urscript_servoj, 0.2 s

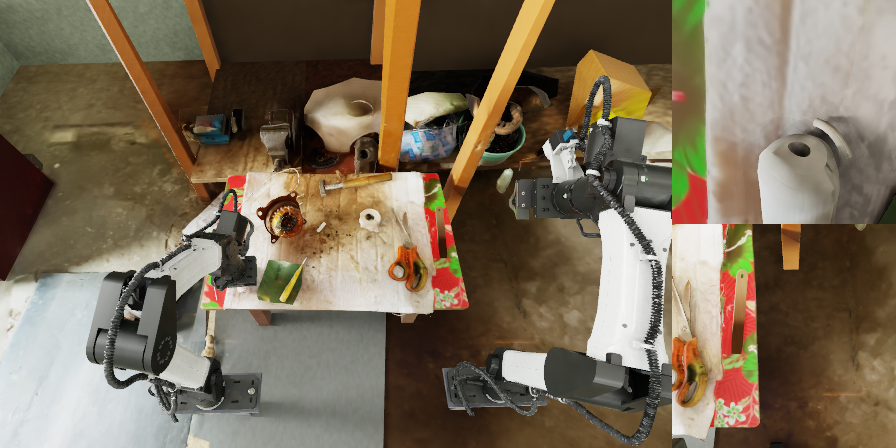R joints -13 76 98 -83 -6 -10, 277 -355 322, 50 0 -87, -2 -100 -1, 94. L joints -10 89 45 -39 -2 -14, 260 270 24, 13 2 -99, 6 -100 -1, 50. Camera -114 24 916, 51 0 -86, -2 -100 -2
servoj([-0.2349, 1.3336, 1.7164, -1.4447, -0.1133, -0.1805]) # right
rq_move(0) # right
servoj([-0.1800, 1.5586, 0.7882, -0.6811, -0.0397, -0.2376]) # left
rq_move(119) # left

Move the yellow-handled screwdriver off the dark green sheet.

servoj([-0.1803, 1.5038, 0.8757, -0.8261, -0.0387, -0.2389]) # left
rq_move(118) # left
